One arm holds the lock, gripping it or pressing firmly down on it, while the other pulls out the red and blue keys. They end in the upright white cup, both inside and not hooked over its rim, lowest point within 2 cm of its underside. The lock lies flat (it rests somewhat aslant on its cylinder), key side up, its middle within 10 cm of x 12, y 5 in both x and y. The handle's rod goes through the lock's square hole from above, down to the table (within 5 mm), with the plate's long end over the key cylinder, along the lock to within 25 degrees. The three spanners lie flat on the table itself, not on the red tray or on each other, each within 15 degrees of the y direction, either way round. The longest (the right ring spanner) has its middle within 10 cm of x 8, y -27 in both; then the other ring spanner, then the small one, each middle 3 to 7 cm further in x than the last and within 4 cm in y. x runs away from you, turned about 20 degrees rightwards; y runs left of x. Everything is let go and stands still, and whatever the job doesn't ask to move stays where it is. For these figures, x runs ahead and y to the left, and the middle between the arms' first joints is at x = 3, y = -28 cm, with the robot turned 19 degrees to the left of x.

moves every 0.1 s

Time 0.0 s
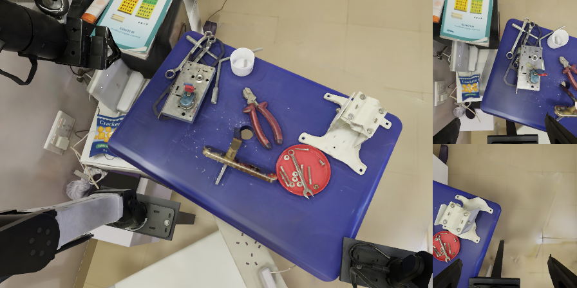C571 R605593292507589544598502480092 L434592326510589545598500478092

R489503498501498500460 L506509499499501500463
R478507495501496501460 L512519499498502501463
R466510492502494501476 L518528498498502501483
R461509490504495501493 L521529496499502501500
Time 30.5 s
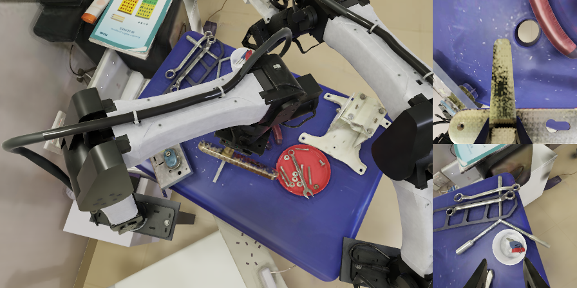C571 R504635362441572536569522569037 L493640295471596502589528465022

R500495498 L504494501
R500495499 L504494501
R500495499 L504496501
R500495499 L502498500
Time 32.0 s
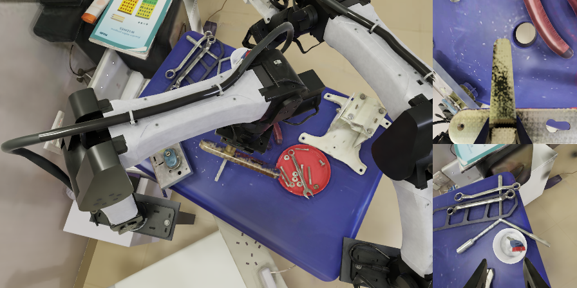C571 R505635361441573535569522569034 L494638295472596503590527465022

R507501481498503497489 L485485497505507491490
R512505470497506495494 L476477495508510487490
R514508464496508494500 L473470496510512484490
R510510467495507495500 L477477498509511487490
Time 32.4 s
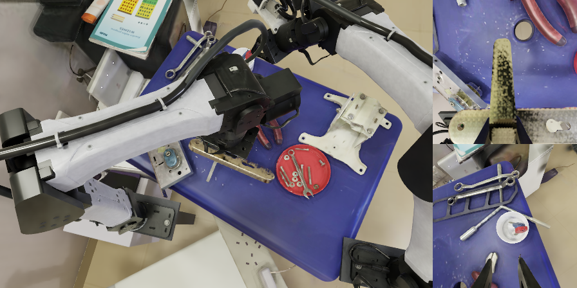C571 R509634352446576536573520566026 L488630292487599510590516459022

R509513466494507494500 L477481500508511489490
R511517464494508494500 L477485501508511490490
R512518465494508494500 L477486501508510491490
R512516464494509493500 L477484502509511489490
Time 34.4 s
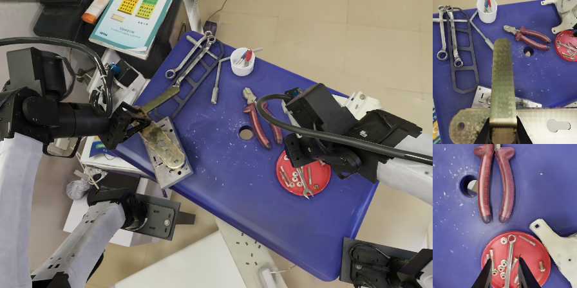C571 R528646294483594528594507534026 L448620304555577532565485425022

R514516475496508493500 L496500512515521483490
R512518482497507495500 L498497513518520483490
R511521487497506495500 L498494512519517484490
R509522487497505495500 L495495514517514484490
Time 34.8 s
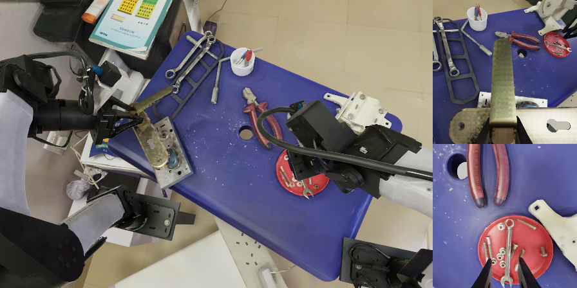C571 R530649289487596526595505529026 L444624308570567525550479416022

R506517491498504496500 L498492513517510488490
R505517494498503496500 L501493512516507492490
R505518497498502496500 L503495510513504493490
R505520497498502496500 L503499508510502493490
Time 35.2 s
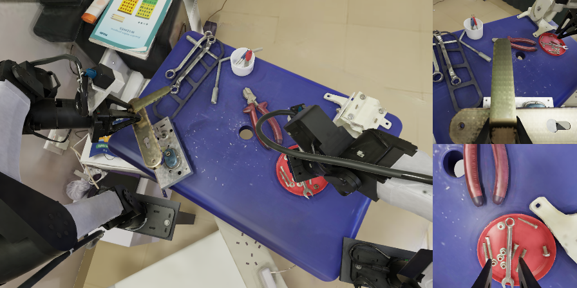C571 R530650288487596527596505528026 L442625309575561524542484411022

R505522497498501496500 L503501507508501493490
R506524496497501495500 L505503505506500494490
R506525496496501495500 L506506503504499494490
R507526496496501495500 L507507501503499493490
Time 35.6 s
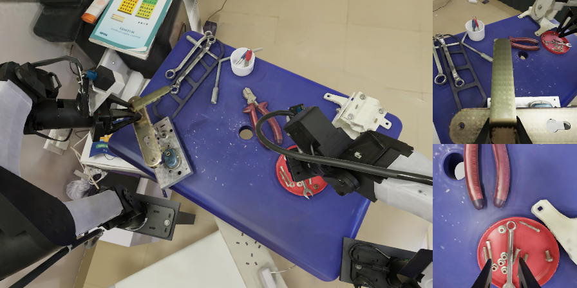C571 R530652289486595528596506528026 L442627311575561526541488410022

R507524496496501495500 L508504500502499493490
R508522495496501494500 L508501501502499493490
R507520495496501494500 L507499502502499493490
R507519495496501495500 L507499501502499493490
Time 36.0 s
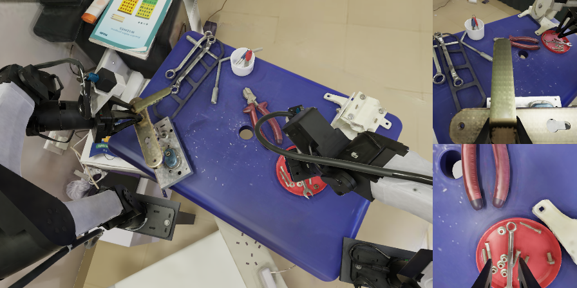C571 R530653289487595527596506528026 L442628310575560526541487410022

R507518496497501495500 L507499501502499493490
R507518495497501495500 L507499501502499494490
R507515496497501496500 L506498502502499495490
R504509498498501497500 L504497501502499496490
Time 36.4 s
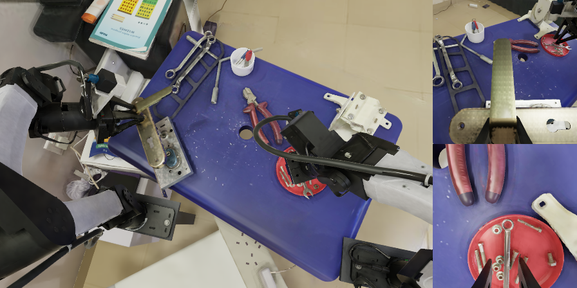C571 R531657288490596524596503527026 L443628311578557527541487410022

R501503500 L503497501501499497490
L502498500
hold
hold
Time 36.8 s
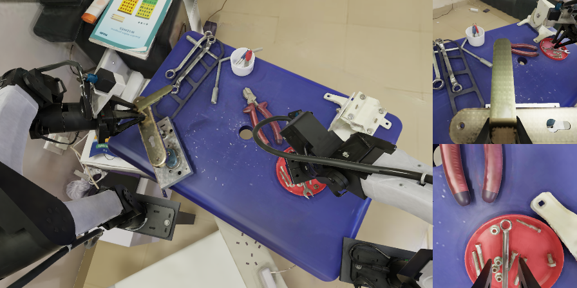C571 R532658288491597524596502527026 L444628311579555528541486410022

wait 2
L500503498
L500505497502499501490
L501506495
L500503496
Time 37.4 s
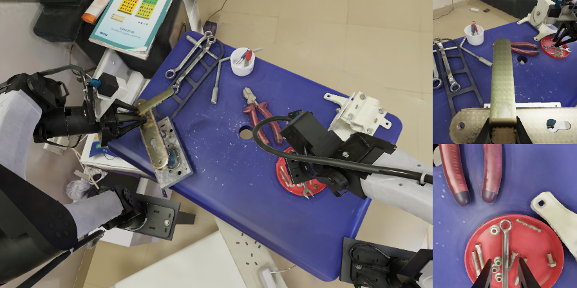C571 R532658288491597524596502527026 L444629310579555528541487410022

L499501498
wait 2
L498500501
L498500501
hold
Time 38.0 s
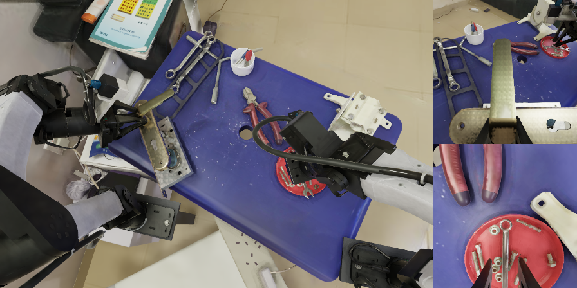C571 R532658288491597524596502527026 L444630309578555529542487410022

hold
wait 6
R500504500 L500501499
R500507501 L501501499501500500490
R500510501 L501502499
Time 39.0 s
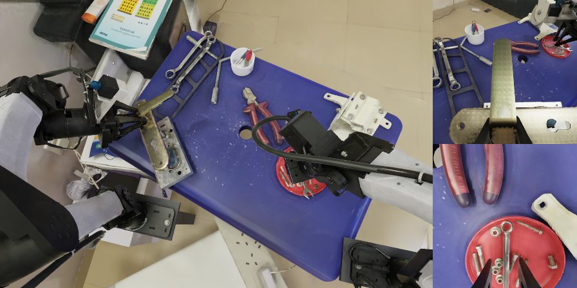C571 R531658289491597525596502527026 L444630309578555529542488410022

R500512501 L501502500
R502510499 L501502500
R504511497 L501503500
R504512497 L502505500
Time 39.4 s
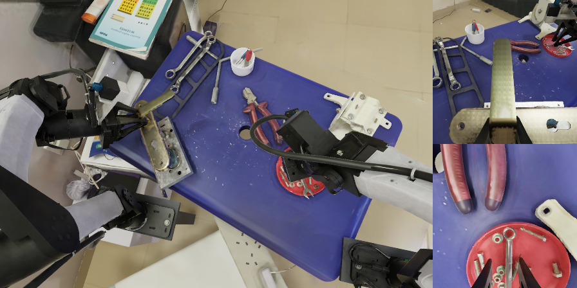C571 R530660290490596526596503527026 L444631309578555530542489410022

R505513497 L502506500
R506515495 L503507499
R507513494 L502505499
R507510494 L502503499
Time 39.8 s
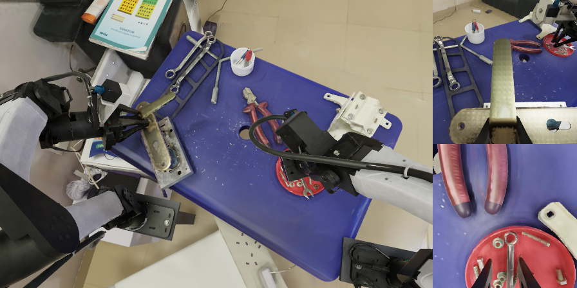C571 R529661290490596526596503527026 L444632309578554531542490410022

R507509494
R506508495
R506508495
R506508495
R506507496
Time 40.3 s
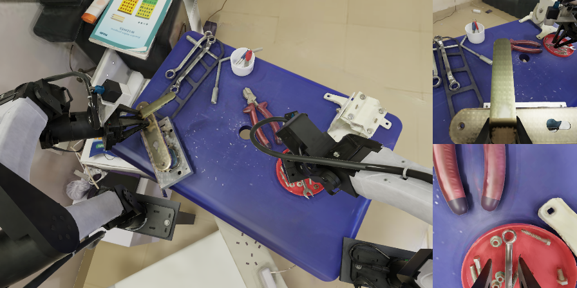C571 R530663289491596525596502527026 L444633309578554531543489410022

R504504498
R502502499
hold
hold
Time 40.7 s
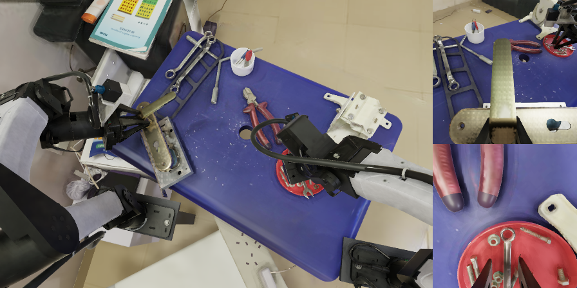C571 R531663289491597524596502527026 L445633309578555530543489410022

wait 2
R500501500 L500503500
R501503501 L501505500
R501503500 L501507500
R501502500 L502507499
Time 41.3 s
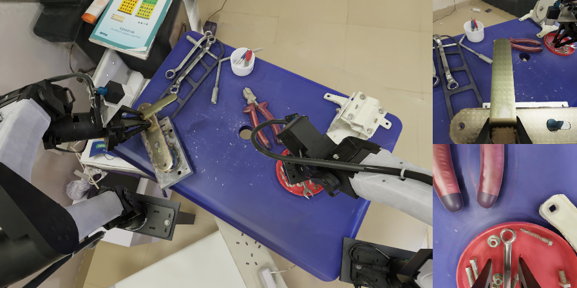C571 R531664289491597524596502527026 L445634309578555530542489410022

L501507499
L501507499
L501507500
L502508500
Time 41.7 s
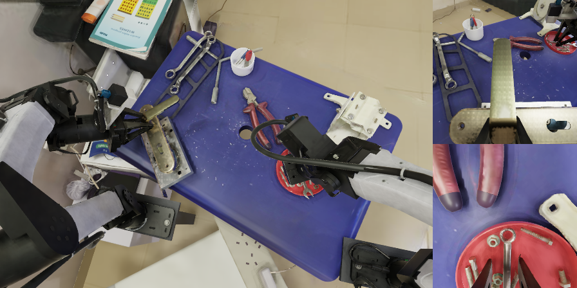C571 R531664289491597524596502527026 L445637309578555530542490410022

L502508500
L502508500
L501508500
L501508499
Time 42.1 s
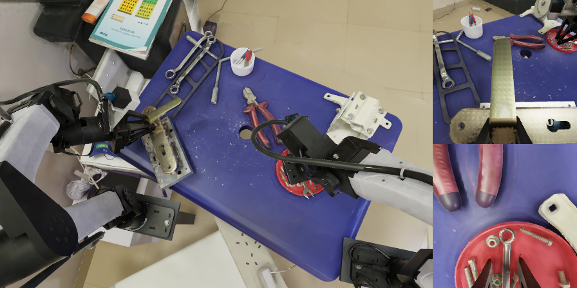C571 R531664289491597524596502527026 L446639309578555531542490410022

L501505500
L501503500
hold
hold
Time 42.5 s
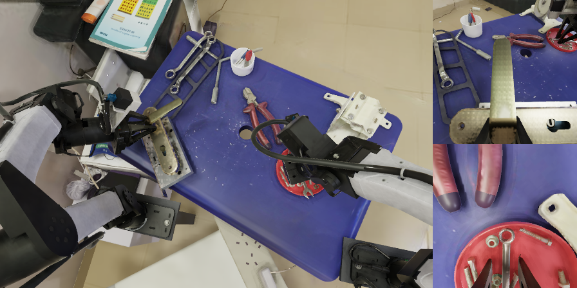C571 R531664289491597524596502527026 L446640309578555530542490410022

hold
hold
hold
hold
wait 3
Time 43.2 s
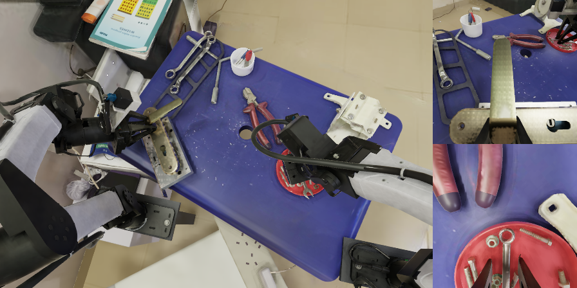C571 R531664289491597524596502527026 L446640309578555530542489410022

R500500500500500500474 L500501500500500499514
R500499500500500500474 L500501500500500499514
R500499500500500500493 L499500500500500500512
R500499500500500500493
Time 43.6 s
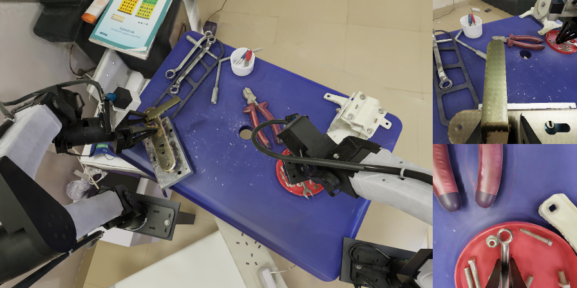C571 R531664289491597524596502527007 L447640309579554530542488410035

R500499500500500500493
hold
L496489500498498504500
L494478500496496507500
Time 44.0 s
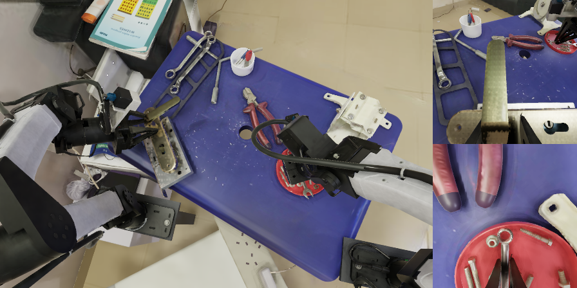C571 R531664289491597524596502527007 L447639309578555529543487411035

R500492500 L490465504495494511500
R500484500 L487457509495492514500
R499481502 L488464508494492514500
R496468505503500503493 L497476518491490515500
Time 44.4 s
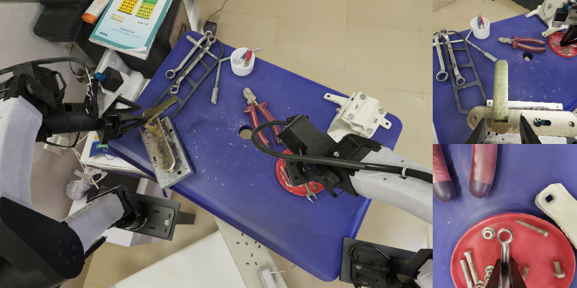C571 R533663287495598520596500527007 L445627311570564531548489413035

R494456507504500504493 L504486528488489517500
R492457510506500505493 L504491526489488514500
R492470510506500505493 L503499529488485513500
R495484506504500503493 L506506533488485513500
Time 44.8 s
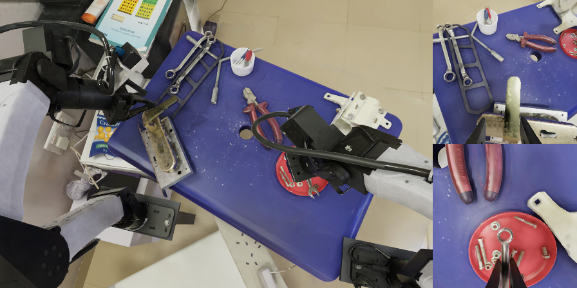C571 R532654288493597522596501527007 L448624318561574528553489416035

R498490504503500502493 L509507540489485514500
R497489504503500502493 L503504530492486511500
R497489504503500502493 L501504531493485512500
R497489504503500502493 L504505536494486513500
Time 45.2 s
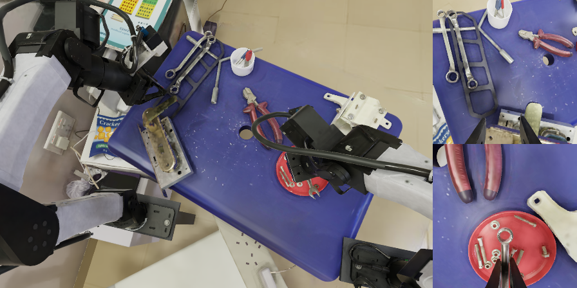C571 R532654288493597522596501527007 L454628328549584524562486422035

R497490504503500502493 L508507544494487515500
R498492503 L502505533496488512500
R499496502 L501506533497488513500
L502507537497488513500
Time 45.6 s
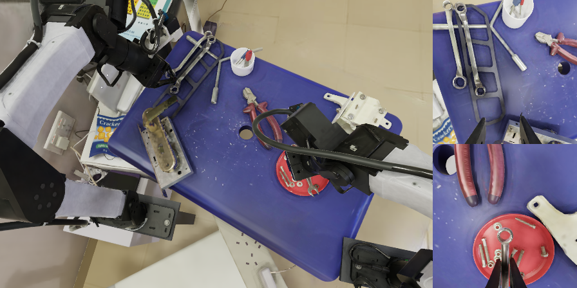C571 R531652289491597524596502527007 L458632338538591520568487428035

L506511544496489515500
L501510532497490512500
L500510530497490513500
L501510533497489513500
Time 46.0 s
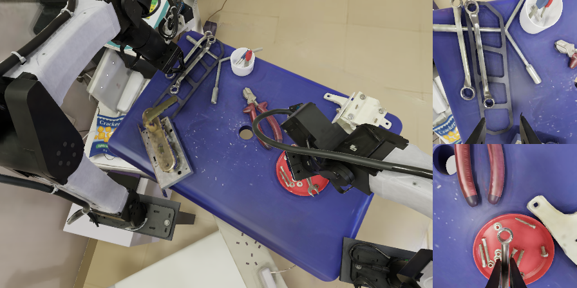C571 R531652289491597524596502527007 L460637347528595516573490433035

L505515541496489515500
L501513529497491512500
L499517527499491511500
L499519527500492511500
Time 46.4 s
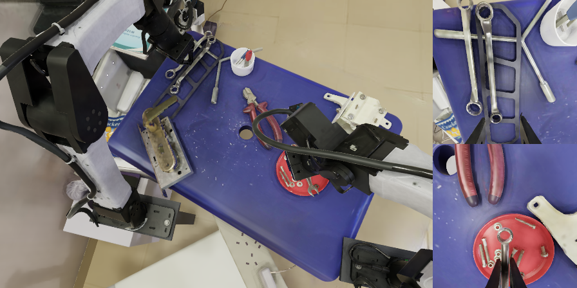C571 R531652289491597524596502527007 L463643356517598511578493438035

L501522527499493511500
L500526519499495509500
L498523514501496506500
L497517512502496504500
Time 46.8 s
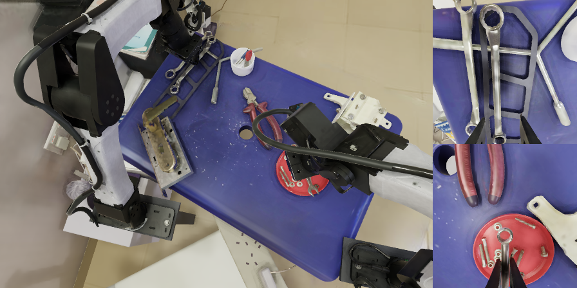C571 R531652289491597524596502527007 L465652362512599510581496441035

L497512508502497504500
L496515504500498504500
L496516503500498504500
L496518502500498505500
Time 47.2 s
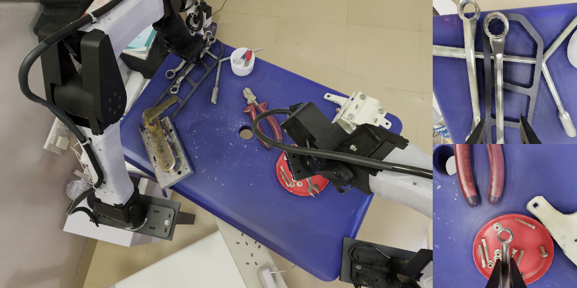C571 R531652289491597524596502527007 L466655364512599511581497442035

L495517501500498505500
L495513500500498505500
L495513501500498504500
L496513502500498504500
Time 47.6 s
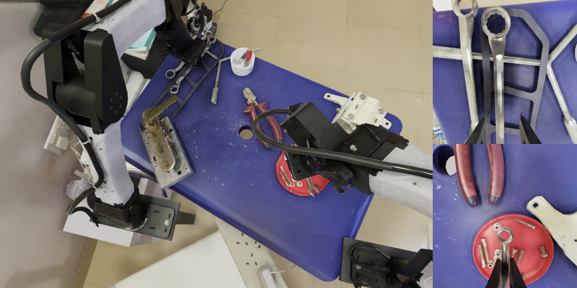C571 R531652289491597524596502527007 L466657364512599512581497442035

L496515501499498504500
L496514501499498504500
L496511501500498504500
L496508501500498504500
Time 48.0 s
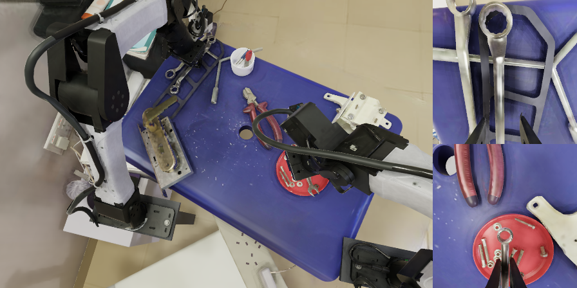C571 R531652289491597524596502527007 L466660364511599511582497442035

L495506500500498504500
L495506500500498504500
L495506500500498504500
L496505501500499504500
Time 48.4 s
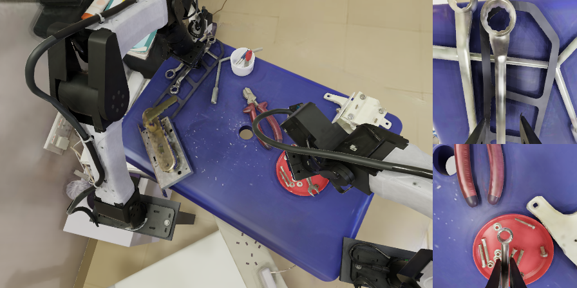C571 R531652289491597524596502527007 L465660364510599511582498443035

L498503501
L499502501
hold
L500498501
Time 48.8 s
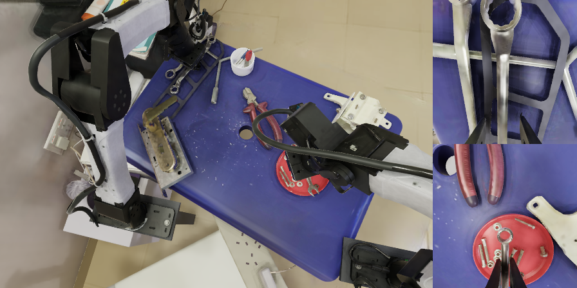C571 R531652289491597524596502527007 L465662364507599511582500443035

L501497501
L501498501
L501498501
L501498501
L501498501
L501498501
L501498501
R491501496500492501493 L501498501500500499465
R481502493501485501493 L500498501500500499465
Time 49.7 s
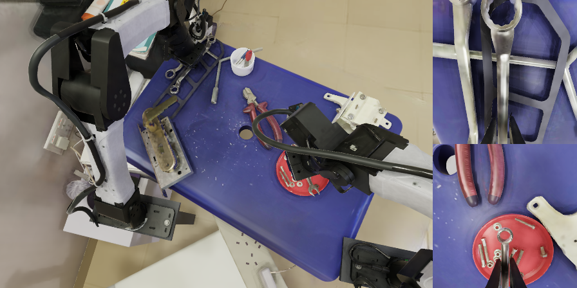C571 R531652289491597524596502529007 L465662364507599511582500443012

R473503490502478501493 L500497501501500500488
R466505486501474502493 L500497502501500500488
R465507484500473501493 L500497501501500500488
R465508483499472501493 L500497501
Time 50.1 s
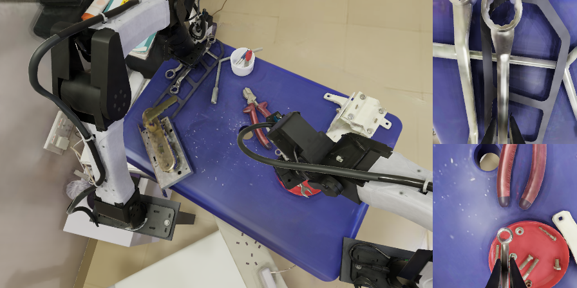C571 R522652286485596525586501551007 L465662364507599511582500443012

R464507483500472502493 L500497501
R464506484500472502493 L500497501
R465507483499471502493 L500488501
R466508483499471502493 L500480501
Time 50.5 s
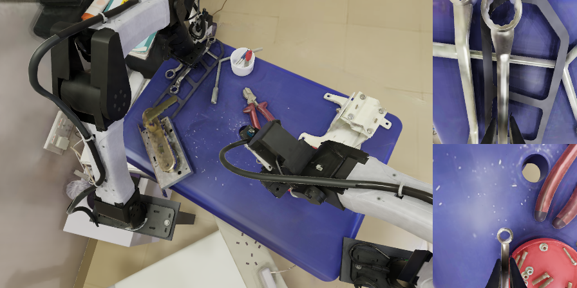C571 R512653282478595522569500572007 L465661364507599510582500443012

R472513485499476502493 L501469502
R478515487499482502493 L501466503
R484516488498487501493 L501465504503500499490
R489516488497490500493 L501469503503500499490
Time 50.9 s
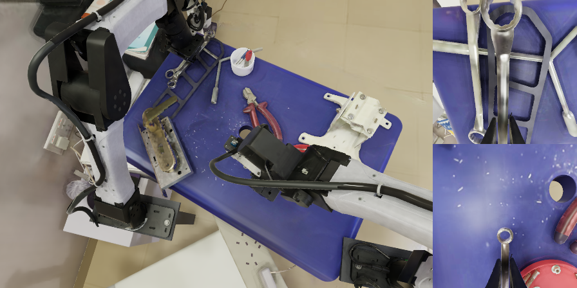C571 R507655281473594520557499582007 L465655364506599508582500443012

R493518488496493500493 L501477503504500499490
R495519489496495500493 L500483502504500499490
R497520489496497500493 L500486500503500499490
R500522487496497499493 L500486500
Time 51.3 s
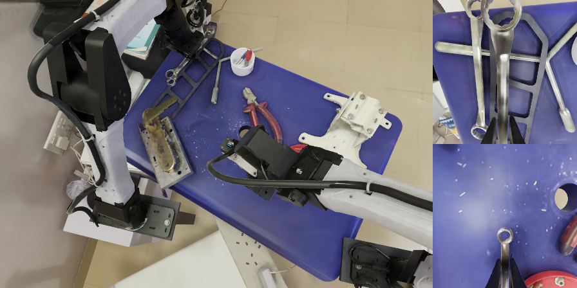C571 R504657282471594520554499584007 L465652364507599509582500443012

R502521486495497498493 L500486500
R502521485495497498493 L500486500503500499490
R502522486495497499493 L500487501503500499490
R502523486495498499493 L500491500
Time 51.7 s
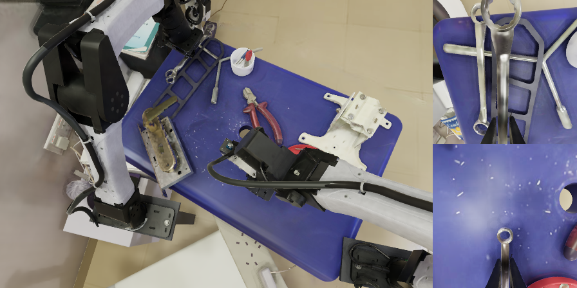C571 R504660282471593520554499584007 L465649365507599512582501443012

R503521486495498498493 L500497500
R503518486495498498493
R503515486495498498493 L499502499
R503514486495498498493 L500502499
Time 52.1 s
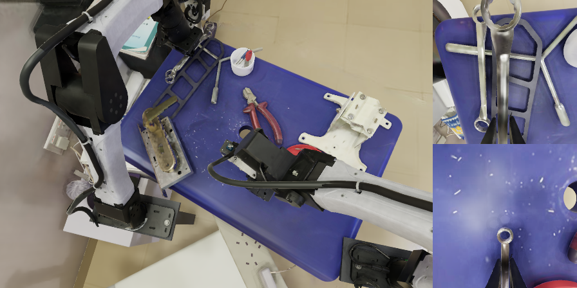C571 R504661281471594520554499584007 L465648364507599512582501443012

R503514486495498498493 L500502499
R503514486495498498493 L500502499
R502512489496498499493 L500502499
R501507493 L500502499
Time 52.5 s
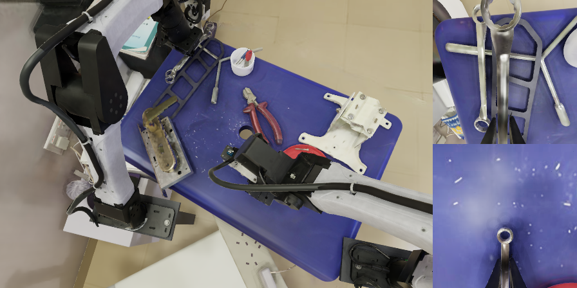C571 R505664279473595516553501585007 L465648364507599512582501443012

R499502497
L500502499
L500502499
L500502499
